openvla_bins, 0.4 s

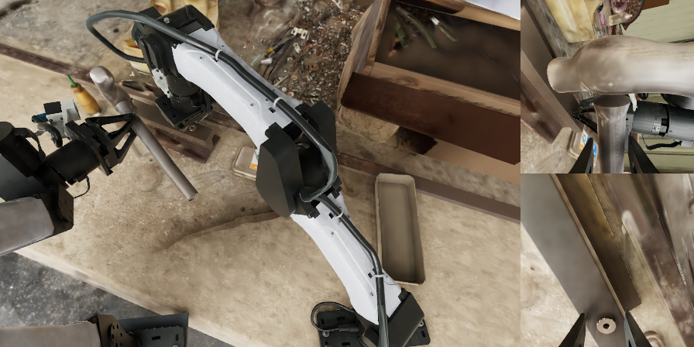R -158 -113 595, -18 30 94, 75 -58 33, 33. L -241 -91 500, 59 -64 50, 25 -45 -86, 29. Camera 562, 4 -46 -89

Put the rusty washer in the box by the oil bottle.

127 127 128 129 127 128 0 128 128 128 128 128 128 0
